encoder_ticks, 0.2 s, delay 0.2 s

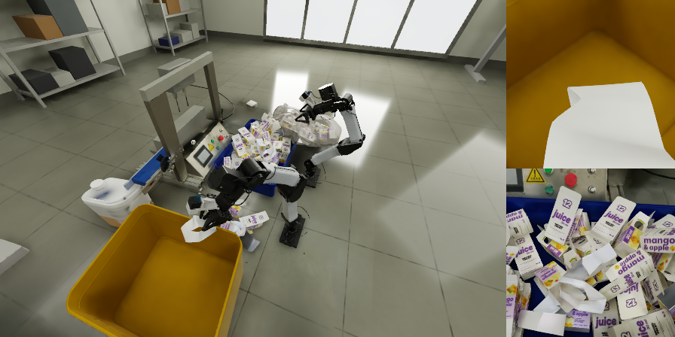R joints -9 51 107 -89 -6 -10, 143 -224 440, 85 -2 -53, 2 -100 7, 95. L joints 54 101 135 -74 0 0, 252 562 417, 45 62 -65, 81 -59 0, 36. Camera -44 810 1017, 30 -65 -70, -91 -42 0
1945,2625,3268,1036,1975,1940,95,2662,3195,3583,1201,2053,2042,36

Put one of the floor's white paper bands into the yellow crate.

1945,2625,3268,1036,1975,1940,95,2729,3277,3654,1242,2057,2046,33
